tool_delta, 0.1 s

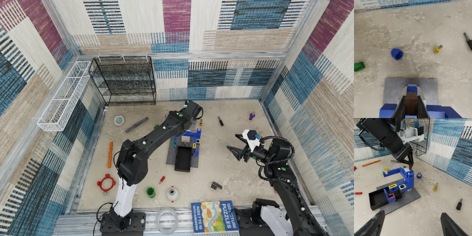R 247 686 395, -75 21 63, 65 1 76, 73. L 38 741 547, 8 79 60, 99 0 -13, 13. Camera 915, -2 79 62, 100 2 0

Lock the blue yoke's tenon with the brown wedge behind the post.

R500500500500500500501 L496501506499501500487
